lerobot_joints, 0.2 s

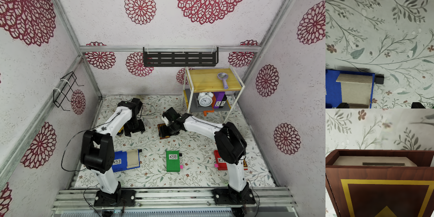R joints 42 118 88 -35 -13 26, 340 44 71, 17 42 -89, 35 -87 -35, 66. L joints -15 102 83 -72 1 -32, 314 216 127, 1 -1 -100, 28 -96 2, 61. Camera -122 64 880, 64 -1 -77, -2 -100 0
{"right_j1.pos": 41.6, "right_j2.pos": 118.1, "right_j3.pos": 87.6, "right_j4.pos": -35.4, "right_j5.pos": -13.0, "right_j6.pos": 25.6, "right_grip.pos": 71, "left_j1.pos": -15.4, "left_j2.pos": 102.0, "left_j3.pos": 83.3, "left_j4.pos": -71.8, "left_j5.pos": 1.2, "left_j6.pos": -32.0, "left_grip.pos": 66}

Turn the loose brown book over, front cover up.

{"right_j1.pos": 42.5, "right_j2.pos": 124.7, "right_j3.pos": 98.7, "right_j4.pos": -55.6, "right_j5.pos": -9.7, "right_j6.pos": 31.5, "right_grip.pos": 59, "left_j1.pos": -15.5, "left_j2.pos": 101.0, "left_j3.pos": 82.8, "left_j4.pos": -71.3, "left_j5.pos": -0.3, "left_j6.pos": -31.6, "left_grip.pos": 65}
